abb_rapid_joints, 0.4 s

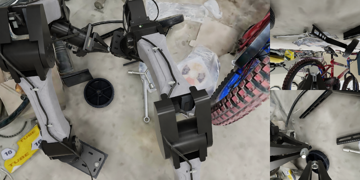R joints 42 134 110 -45 -22 28, 352 213 145, -2 50 -87, 30 -83 -48, 12. L joints 33 130 83 -66 54 -63, 349 258 122, 23 -80 -55, 96 29 -2, 7. Camera 90 17 851, 23 11 -97, 45 -89 0
T_ROB_R: MoveAbsJ [41.9,134.2,109.7,-45.0,-21.8,27.6], vmax, fine, tool0;
T_ROB_R: g_MoveTo 12.1;
T_ROB_L: MoveAbsJ [32.8,129.7,82.8,-65.8,54.1,-62.6], vmax, fine, tool0;
T_ROB_L: g_MoveTo 6.9;

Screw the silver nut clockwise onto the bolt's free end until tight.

T_ROB_R: MoveAbsJ [41.6,133.4,111.4,-44.1,-24.4,26.6], vmax, fine, tool0;
T_ROB_R: g_MoveTo 0.0;
T_ROB_L: g_MoveTo 0.0;
